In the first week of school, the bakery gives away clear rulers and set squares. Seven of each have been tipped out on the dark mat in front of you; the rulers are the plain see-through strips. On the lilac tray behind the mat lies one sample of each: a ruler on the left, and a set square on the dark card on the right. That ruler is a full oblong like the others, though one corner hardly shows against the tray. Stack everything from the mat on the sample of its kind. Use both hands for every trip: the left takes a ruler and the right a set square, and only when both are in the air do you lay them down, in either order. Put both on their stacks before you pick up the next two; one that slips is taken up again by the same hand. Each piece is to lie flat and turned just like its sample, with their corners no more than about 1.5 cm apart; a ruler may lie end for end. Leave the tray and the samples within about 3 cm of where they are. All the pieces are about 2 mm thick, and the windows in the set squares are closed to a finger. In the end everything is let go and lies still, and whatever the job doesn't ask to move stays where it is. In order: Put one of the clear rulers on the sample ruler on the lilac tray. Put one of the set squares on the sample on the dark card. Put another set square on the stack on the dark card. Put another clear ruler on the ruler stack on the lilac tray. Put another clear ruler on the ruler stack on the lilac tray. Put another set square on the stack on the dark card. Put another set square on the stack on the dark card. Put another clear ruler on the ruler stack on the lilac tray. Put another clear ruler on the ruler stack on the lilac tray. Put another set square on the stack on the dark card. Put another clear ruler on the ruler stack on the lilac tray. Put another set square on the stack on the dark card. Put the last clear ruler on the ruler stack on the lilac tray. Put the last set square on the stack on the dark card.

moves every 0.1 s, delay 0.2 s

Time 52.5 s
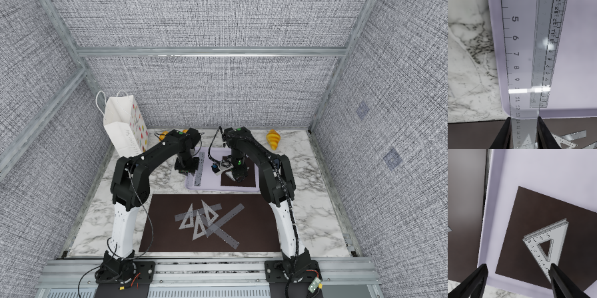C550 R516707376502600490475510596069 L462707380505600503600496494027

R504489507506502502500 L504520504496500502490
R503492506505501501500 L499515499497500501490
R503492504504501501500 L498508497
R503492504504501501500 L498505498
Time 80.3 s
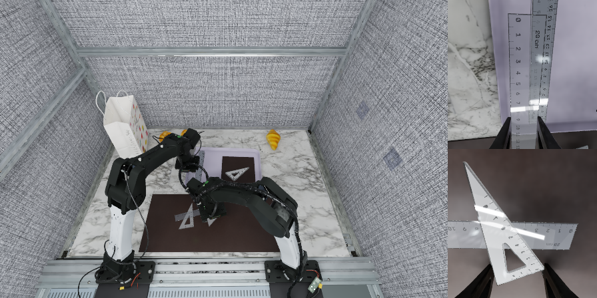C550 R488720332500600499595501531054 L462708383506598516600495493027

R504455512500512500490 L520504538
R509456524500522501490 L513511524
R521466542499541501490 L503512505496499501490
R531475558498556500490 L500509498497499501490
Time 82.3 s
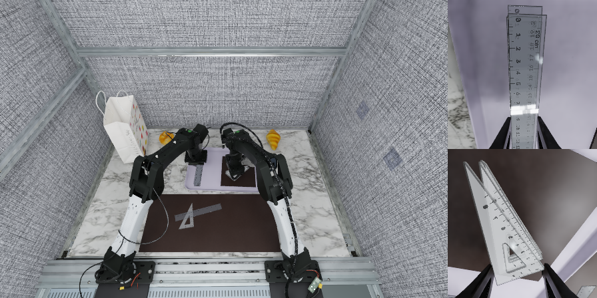C550 R511714384494600497528499404054 L469715397506599515600494494027

L501495500
L501495500
R501499498 L501496500
R501499498 L500497500
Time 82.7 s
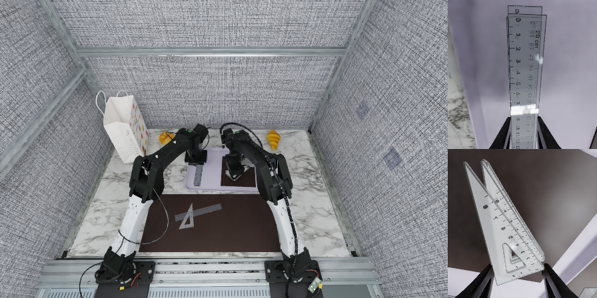C550 R511714384493600498527499404054 L469715397506599515600494494027

R501499498
R500498499
R500498499
R500498499
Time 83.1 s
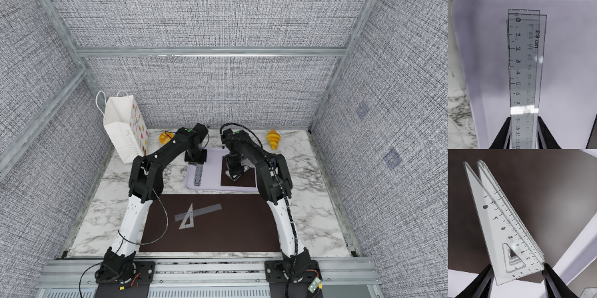C550 R511715384494600497526499403054 L469714397507598516600494494027

R500498499
R500498499
hold
R500498499
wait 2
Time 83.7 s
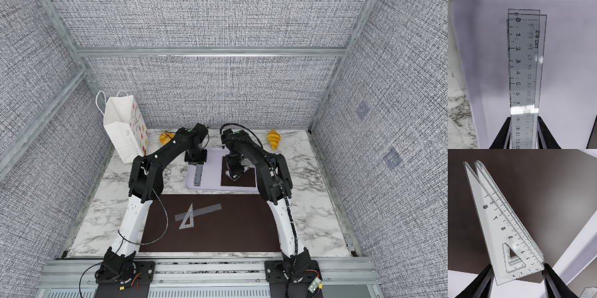C550 R511715384494600497525499403054 L469714397507598516600494494027

hold
R500498500501500501516 L500501500500500500518
R500498501501500501516 L500500500500500500518
R500498501501500500512 L500500500500500500513
R499497502
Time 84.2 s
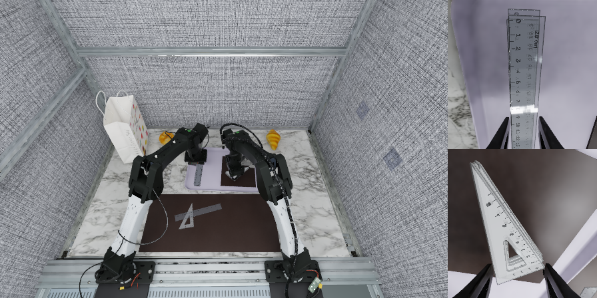C550 R511715383494600496525498403063 L469714397507598516600494494037

R499497502
R499497502
R499491502 L500494500
R499485502 L500488500
R499476502 L500472499
R500467502 L501456499
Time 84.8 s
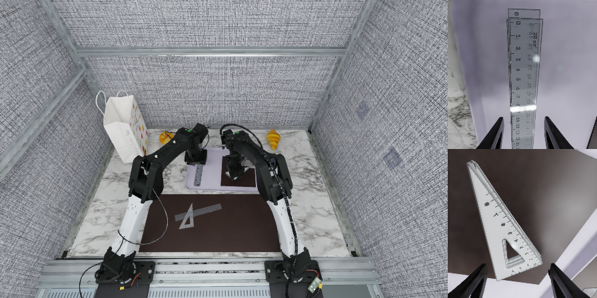C550 R511715383494600496525498403069 L469714397507598516600494494043

R500473501 L501462483500510501500
R502482498 L500479464498519503500
R503490496 L499500433496534506500
R502492497 L507500421500547504500
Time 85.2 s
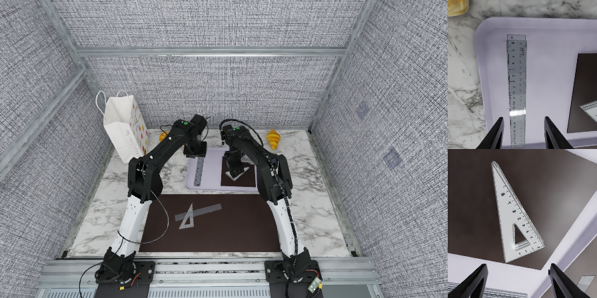C550 R510709384493600498525500403069 L469701398509598520599493491043

R501492499 L515495418506557500500
R501492500 L520491423509561497500
R500492501 L519496426510562495500
R500493501 L517504426509562496500
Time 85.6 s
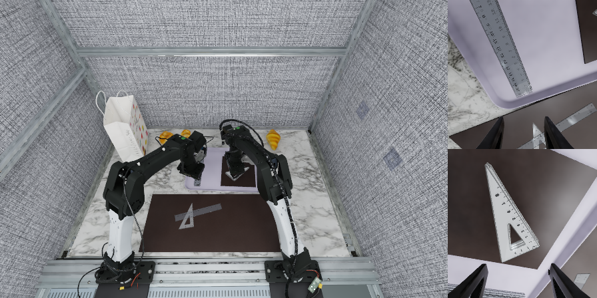C550 R511708383494600496525498403069 L468702368509599510587497450043

R500496501 L514519438507553497500
L514530452505544497500
L512538476504529497500
L510542492503517497500
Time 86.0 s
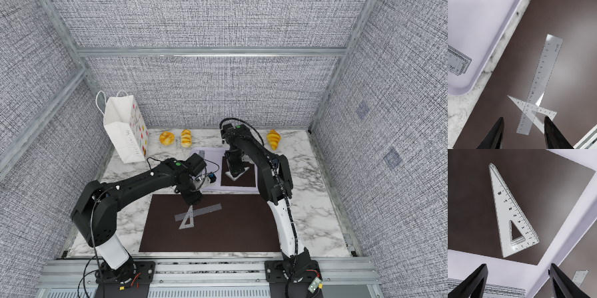C550 R511706384493600497525499403069 L471703342517598507545499411043

L510534503503509497500
L511531506502505497500
L509524505501503498500
L506520503
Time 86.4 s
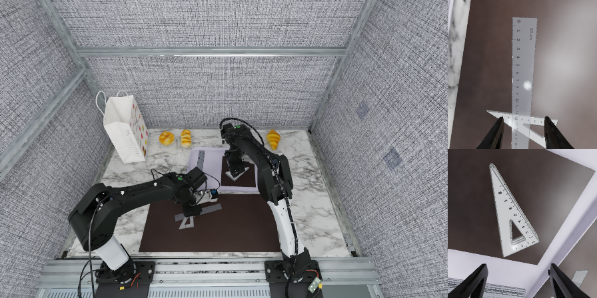C550 R511706384493600497525499403069 L472713337520598507529501404043

L504513501
L503511500
L502512498498502501500
L501512497497502502500
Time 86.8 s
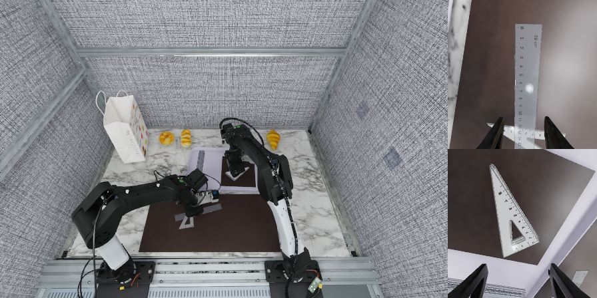C550 R511706384494600497525499403069 L473716339522597509528502404043

L500512497497501502500
L500510498497501502500
L501505499
hold
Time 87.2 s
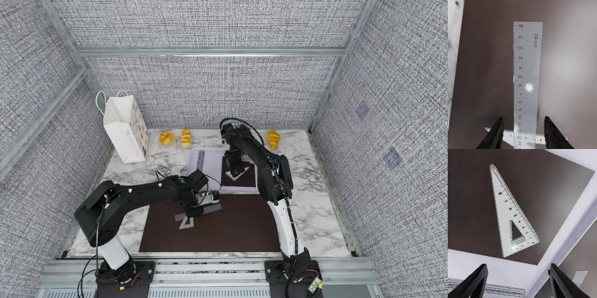C550 R511706384494600497525499403069 L473718339521597507527501404043

hold
L501499501
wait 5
L501498501
L501498501
L500503500
L498508499
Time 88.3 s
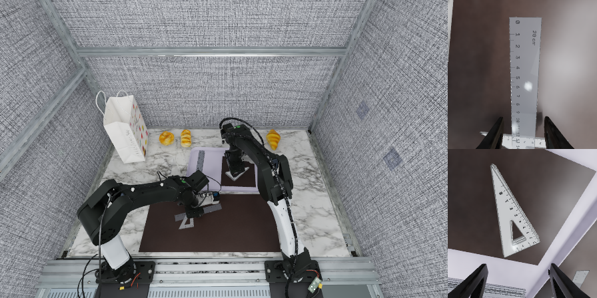C550 R511706384494600498525499403069 L473719338521598506527500404043

L497512499
L497514498
L496512496
L496508496
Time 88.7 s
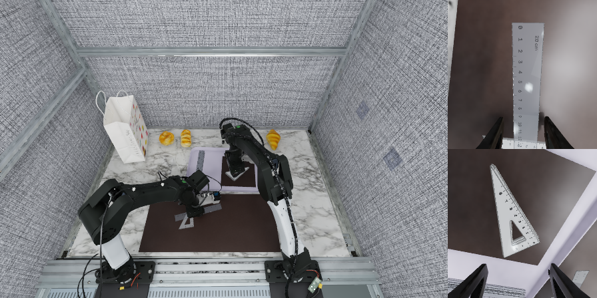C550 R511706384494600498525499403069 L474720339522597507527501404043

L496508496500500500474
L496508496500500500474
L495508496499500501486
L494508495499500502491
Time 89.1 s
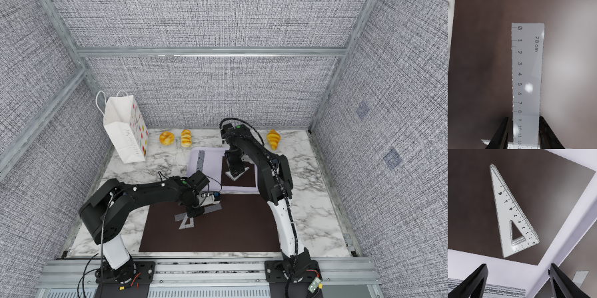C550 R511706384494600498525499403069 L474720339522597507526501404029

L494508495499500502491
L494508495499500502491
L494502495
L494497495
L493478496
L492460497
L485454511499495501490
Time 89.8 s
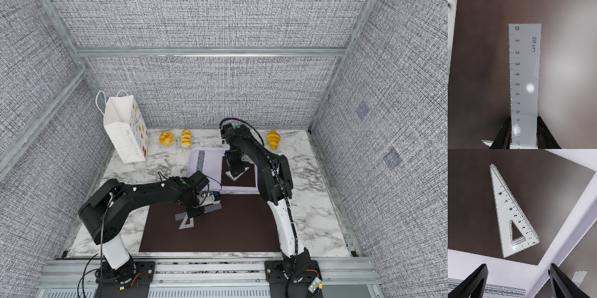C550 R511706384494600498525499403069 L474720339523597507526501404027

L479455524501491499490
R497500496500498500500 L461473543500484500490
R493499492500496500500 L449487554498479501490
R478498474500487500500 L445493563498476500490
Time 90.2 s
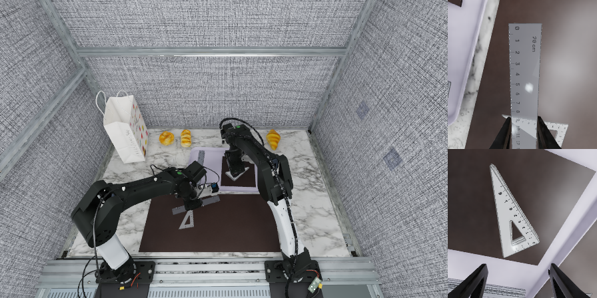C550 R511706384494600497525499403069 L471709345523597509532501405027

R463492459502480500500 L447497567498476500490
R450486444503472501500 L452498562498478499490
R441480440506467502500 L456497558499480499490
R441479440507466503500 L470496539499486499490
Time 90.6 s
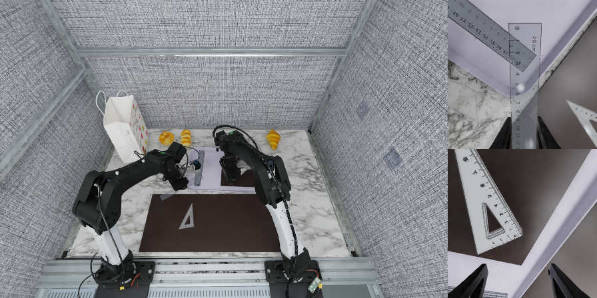C550 R504710373497600492537494407069 L453708367519597514557501418027

R443483440506466502500 L481496522499490499490
R445487440505466501500 L492497506498495499490
R446488440504466501500 L498496500498497499490
R449494442504468501500 L500496499
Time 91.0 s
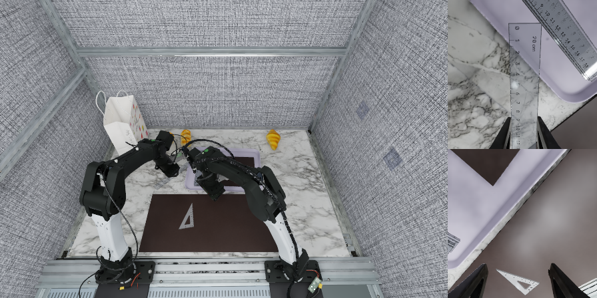C550 R483706350499600495568497427069 L442708381517597518569501427027

R450501446504469501500 L500496499
R464518463503477500500 L500496499
R475534478502484499500 L500497500
R488539494502491499500 L500497500
